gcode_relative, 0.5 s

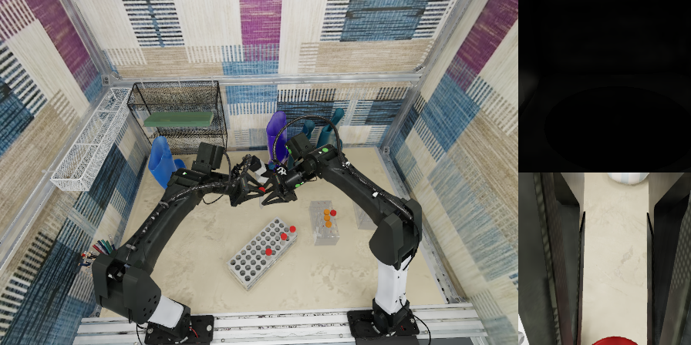R 313 40 246, -20 81 -56, 97 22 -3, 35. L 314 53 285, 16 -84 -51, -98 -20 2, 20. Camera -107 58 887, 63 -1 -78, -3 -100 -1

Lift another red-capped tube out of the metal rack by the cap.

T1 G91 G1 X-0.1 Y0.4 Z-0.4 A0.0 B0.0 C0.1 S27.6
T2 G91 G1 X0.0 Y0.0 Z0.0 A0.0 B0.0 C0.0 S16.0
